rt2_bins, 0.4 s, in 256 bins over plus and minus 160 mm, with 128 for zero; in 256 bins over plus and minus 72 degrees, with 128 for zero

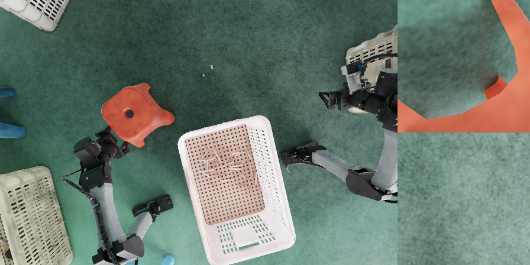R 278 -442 308, 44 0 -90, 3 -100 1, 93. L 395 387 143, 48 -26 -84, 88 21 43, 93. Camera 351 86 985, -7 -3 -100, -34 -94 5

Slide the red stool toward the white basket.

0 128 128 128 128 128 128 0 148 83 130 129 126 122 0
